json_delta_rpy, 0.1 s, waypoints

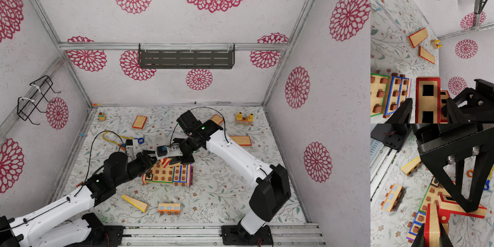R 227 0 220, -9 63 -77, 93 32 15, 15. L 253 61 210, 65 -69 -32, 0 -43 91, 45. Camera -130 -65 890, 63 1 -77, 0 -100 -1

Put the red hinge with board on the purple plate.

{"right": {"position": {"x": 0.2, "y": 0.5, "z": 0.4}, "rotation": {"roll": 0.4, "pitch": 0.0, "yaw": -0.3}, "grip": 0.00}, "left": {"position": {"x": -20.0, "y": 20.0, "z": 10.0}, "rotation": {"roll": 0.0, "pitch": 0.2, "yaw": 0.0}, "grip": 0.50}}
